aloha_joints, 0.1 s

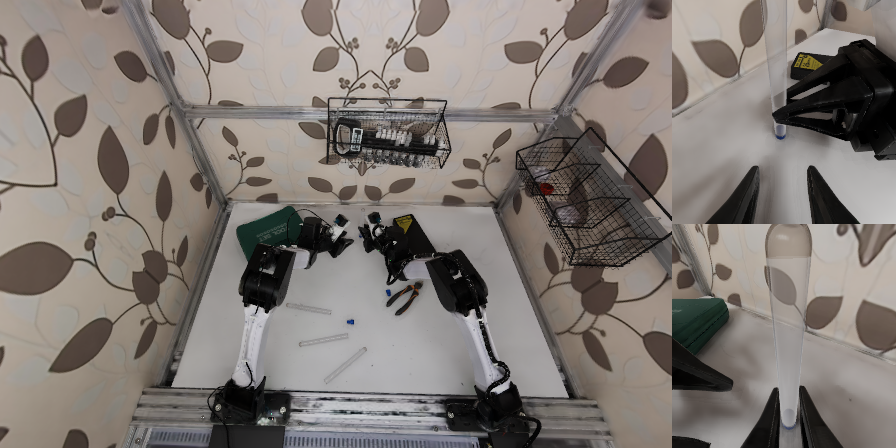R joints 24 145 86 46 -11 -3, 573 -3 60, 79 58 -20, 59 -81 0, 14. L joints -16 136 81 24 35 18, 535 54 50, 53 -74 -41, -82 -58 0, 39. Camera -98 69 918, 63 3 -78, 2 -100 -1
[-0.278, 2.371, 1.420, 0.416, 0.607, 0.309, 0.42, 0.420, 2.527, 1.507, 0.801, -0.192, -0.047, 0.15]

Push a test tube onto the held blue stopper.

[-0.278, 2.371, 1.420, 0.417, 0.607, 0.310, 0.43, 0.420, 2.525, 1.507, 0.796, -0.192, -0.047, 0.00]
